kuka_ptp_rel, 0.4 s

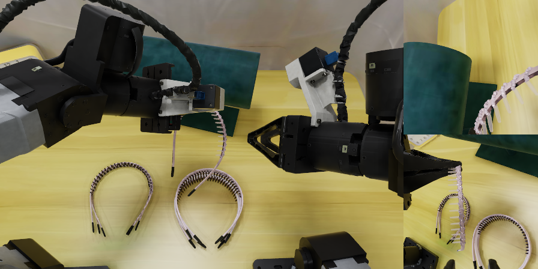R joints 6 36 52 -65 -33 13, 156 -121 246, 50 60 -62, 28 -79 -54, 26. L joints -36 70 53 -22 23 63, 252 -32 209, 35 -73 -59, -82 7 -57, 4. Camera -58 -21 592, 54 -4 -84, -4 -100 2

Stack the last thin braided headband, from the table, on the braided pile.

R: PTP_REL {A1 0.33, A2 -0.14, A3 -0.42, A4 0.20, A5 0.12, A6 -0.03}
R: GRIP(26.2)
L: PTP_REL {A1 3.15, A2 1.11, A3 2.85, A4 -13.96, A5 -6.36, A6 -3.74}
L: GRIP(0.2)
